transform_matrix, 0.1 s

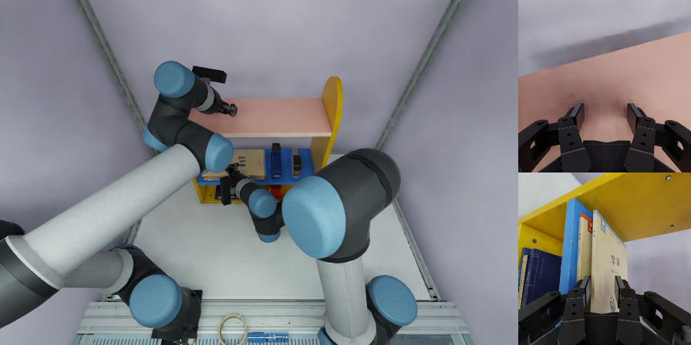R 445 158 197, 77 47 -43, 49 0 87, 29. L 519 153 438, 64 -23 -73, -34 -94 0, 50. Camera -133 32 898, 64 1 -77, 0 -100 -1
right matrix: -0.413 0.494 0.765 0.445 0.880 0.001 0.475 0.158 0.234 0.870 -0.435 0.197; gripper: 0.029
left matrix: 0.690 -0.338 0.640 0.519 -0.249 -0.941 -0.229 0.153 0.680 -0.001 -0.733 0.438; gripper: 0.050

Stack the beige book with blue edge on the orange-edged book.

right matrix: -0.413 0.496 0.764 0.419 0.880 0.002 0.475 0.158 0.234 0.869 -0.437 0.200
left matrix: 0.700 -0.338 0.629 0.519 -0.254 -0.941 -0.224 0.152 0.668 -0.003 -0.744 0.431
